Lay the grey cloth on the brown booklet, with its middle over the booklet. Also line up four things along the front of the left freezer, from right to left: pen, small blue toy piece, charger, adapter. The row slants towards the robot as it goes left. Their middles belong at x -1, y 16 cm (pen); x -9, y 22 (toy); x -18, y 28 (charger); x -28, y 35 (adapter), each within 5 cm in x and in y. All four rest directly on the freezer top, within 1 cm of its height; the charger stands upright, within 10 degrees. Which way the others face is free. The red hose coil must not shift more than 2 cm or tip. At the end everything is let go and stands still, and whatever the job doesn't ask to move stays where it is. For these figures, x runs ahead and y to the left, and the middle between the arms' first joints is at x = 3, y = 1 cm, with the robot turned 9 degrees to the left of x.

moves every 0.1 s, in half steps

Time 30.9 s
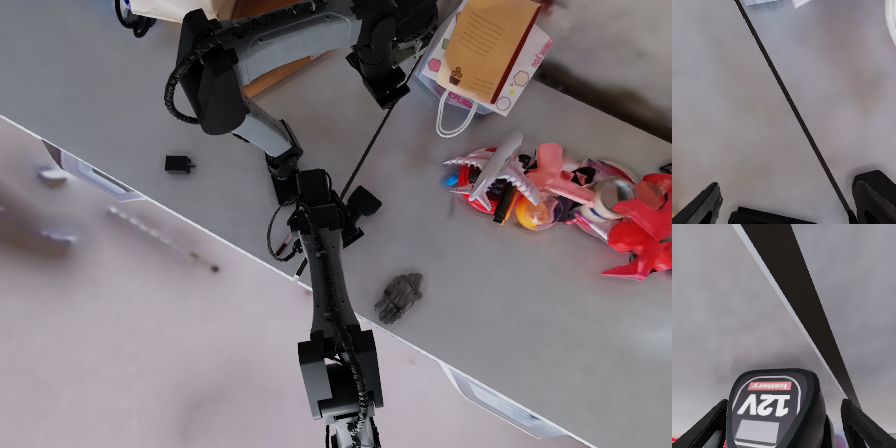C580 R509702288532592523445499583079 L527666350518598510554499416090

R503504506
R504502505
R502500504
hold
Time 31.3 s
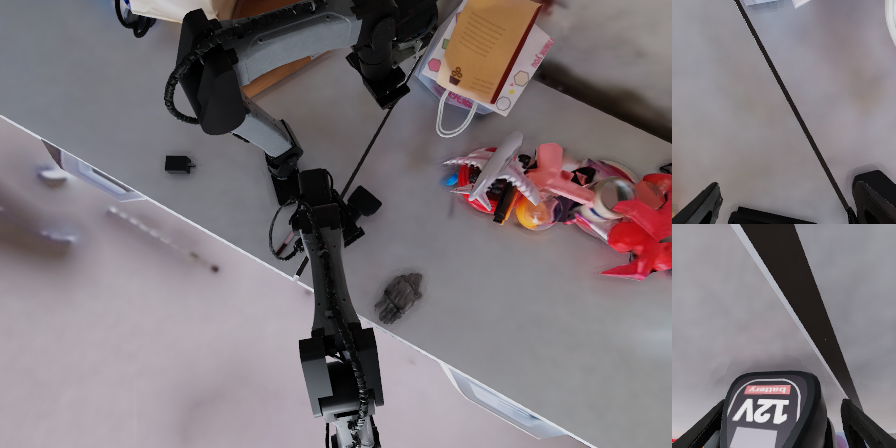C580 R510702289532592523445498584079 L527666350518598510554499416090

hold
hold
R497504501501500498495
R497508501501500498495
R497508501500500500489
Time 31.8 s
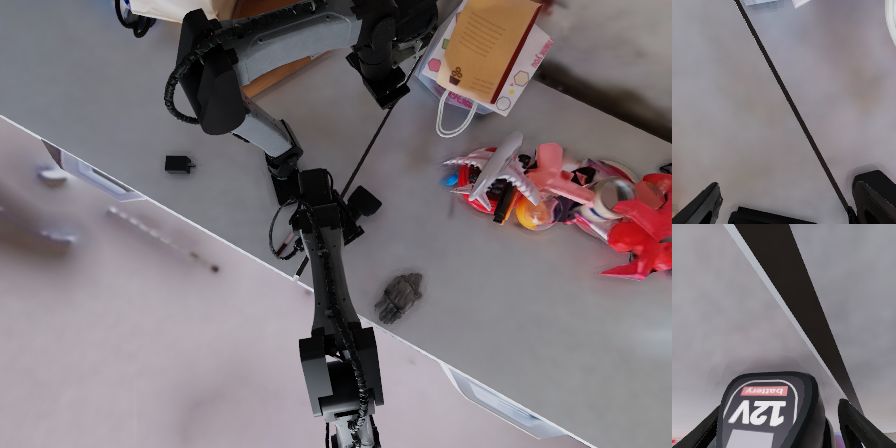C580 R510703289532592524445498584073 L527666350518598510554499416090

R499506497500500500491
R499504497498500499495
R499502497
R499502497
